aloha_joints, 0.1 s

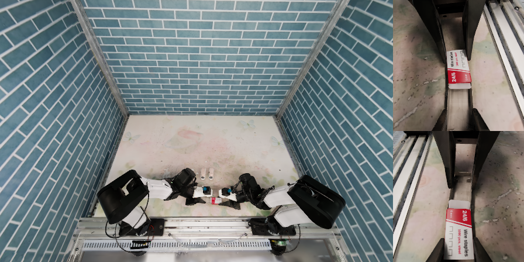R joints 37 82 6 28 -42 -35, 117 -72 14, -1 84 -54, 100 0 -2, 31. L joints -49 88 24 10 34 36, 124 15 22, -10 -74 -67, -99 12 1, 28. Camera -133 65 884, 63 -1 -77, -1 -100 1
[-0.861, 1.530, 0.425, 0.177, 0.591, 0.623, 0.30, 0.653, 1.431, 0.107, 0.495, -0.735, -0.617, 0.33]

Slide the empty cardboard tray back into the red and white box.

[-0.893, 1.571, 0.323, 0.459, 0.567, 0.488, 0.30, 0.653, 1.431, 0.107, 0.495, -0.735, -0.617, 0.32]
